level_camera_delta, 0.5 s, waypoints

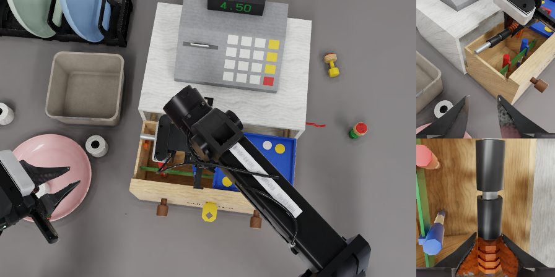R 0 790 212, -9 98 20, 14 -19 97, 20. L -227 682 124, 64 58 51, 62 0 -78, 26. Camera 907, 2 96 28, 100 -2 0

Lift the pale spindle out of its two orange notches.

R491440495518488505480 L511499503502500494501
